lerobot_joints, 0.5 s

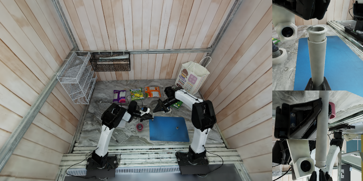R joints 15 112 85 -70 -60 80, 298 -77 163, -29 83 -49, -94 -34 -2, 6. L joints -32 131 60 51 72 19, 294 -67 69, -26 -96 -11, -97 26 1, 13. Camera -117 61 905, 64 -1 -76, -3 -100 -2
{"right_j1.pos": 14.7, "right_j2.pos": 112.1, "right_j3.pos": 85.5, "right_j4.pos": -69.9, "right_j5.pos": -59.7, "right_j6.pos": 80.3, "right_grip.pos": 6, "left_j1.pos": -31.8, "left_j2.pos": 131.5, "left_j3.pos": 59.8, "left_j4.pos": 51.2, "left_j5.pos": 71.8, "left_j6.pos": 19.5, "left_grip.pos": 13}

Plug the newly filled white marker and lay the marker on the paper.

{"right_j1.pos": 14.6, "right_j2.pos": 112.1, "right_j3.pos": 86.5, "right_j4.pos": -72.7, "right_j5.pos": -58.6, "right_j6.pos": 80.4, "right_grip.pos": 4, "left_j1.pos": -31.8, "left_j2.pos": 131.5, "left_j3.pos": 59.8, "left_j4.pos": 51.2, "left_j5.pos": 71.8, "left_j6.pos": 19.5, "left_grip.pos": 0}
